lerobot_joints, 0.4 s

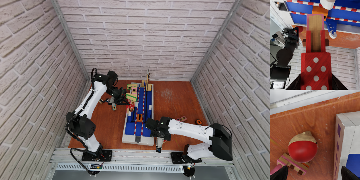R joints 58 82 53 -65 10 -104, 123 -131 82, 12 -13 -99, 22 97 -10, 84. L joints -17 98 104 -88 46 -113, 276 97 283, -11 -72 -68, 99 -2 -14, 46. Camera -118 50 890, 63 1 -78, 2 -100 1
{"right_j1.pos": 58.4, "right_j2.pos": 81.9, "right_j3.pos": 53.1, "right_j4.pos": -64.7, "right_j5.pos": 10.0, "right_j6.pos": -104.4, "right_grip.pos": 91, "left_j1.pos": -16.5, "left_j2.pos": 97.6, "left_j3.pos": 104.2, "left_j4.pos": -87.7, "left_j5.pos": 46.3, "left_j6.pos": -112.5, "left_grip.pos": 50}

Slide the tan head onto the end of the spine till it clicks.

{"right_j1.pos": 58.3, "right_j2.pos": 83.8, "right_j3.pos": 52.6, "right_j4.pos": -69.1, "right_j5.pos": 10.1, "right_j6.pos": -106.3, "right_grip.pos": 91, "left_j1.pos": -16.5, "left_j2.pos": 97.5, "left_j3.pos": 104.2, "left_j4.pos": -87.7, "left_j5.pos": 46.3, "left_j6.pos": -112.5, "left_grip.pos": 0}
